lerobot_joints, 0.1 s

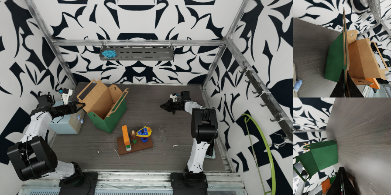R joints -1 116 73 -16 -56 36, 446 -174 103, 30 82 -49, -18 -45 -87, 0. L joints 25 84 63 -36 59 8, 362 315 231, 62 -65 -43, -31 -71 63, 2. Camera -114 -63 914, 62 0 -78, 1 -100 1
{"right_j1.pos": -1.4, "right_j2.pos": 115.9, "right_j3.pos": 73.1, "right_j4.pos": -16.1, "right_j5.pos": -55.6, "right_j6.pos": 36.4, "right_grip.pos": 0, "left_j1.pos": 24.6, "left_j2.pos": 83.5, "left_j3.pos": 63.3, "left_j4.pos": -36.0, "left_j5.pos": 59.2, "left_j6.pos": 8.2, "left_grip.pos": 3}

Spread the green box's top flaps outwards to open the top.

{"right_j1.pos": -1.4, "right_j2.pos": 115.9, "right_j3.pos": 73.1, "right_j4.pos": -16.1, "right_j5.pos": -55.6, "right_j6.pos": 36.4, "right_grip.pos": 0, "left_j1.pos": 25.3, "left_j2.pos": 84.5, "left_j3.pos": 64.3, "left_j4.pos": -39.1, "left_j5.pos": 61.3, "left_j6.pos": 10.0, "left_grip.pos": 0}
